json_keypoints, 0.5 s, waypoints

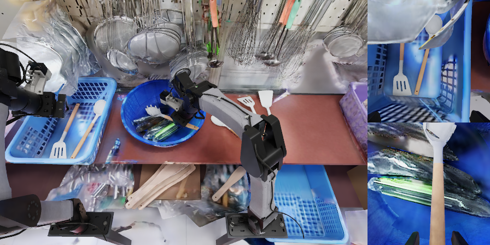R 366 -29 123, 23 28 -93, 81 -59 3, 36. L 276 359 306, 48 2 -87, 0 -100 -3, 92. Camera -119 -38 825, 56 -1 -83, 1 -100 2
{"right": {"points": [338.7, -62.7, 234.7, 344.0, -13.0, 122.1, 389.0, -45.7, 123.5]}, "left": {"points": [217.6, 356.2, 411.0, 276.0, 303.2, 304.6, 275.5, 415.1, 307.5]}}

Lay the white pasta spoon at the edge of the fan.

{"right": {"points": [340.9, -59.5, 225.5, 362.4, -22.3, 113.0, 378.2, -34.6, 113.7]}, "left": {"points": [217.5, 356.2, 411.1, 275.8, 303.1, 304.7, 275.4, 415.1, 307.6]}}
